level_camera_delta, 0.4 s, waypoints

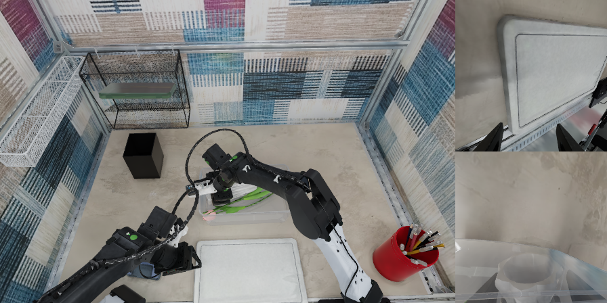R -74 834 487, -38 91 13, -24 -24 94, 69. L -123 794 231, 53 85 0, 85 -53 2, 53. Camera 872, -2 77 63, 100 2 0

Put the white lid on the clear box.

R539410475491509500501 L500500500500500500501
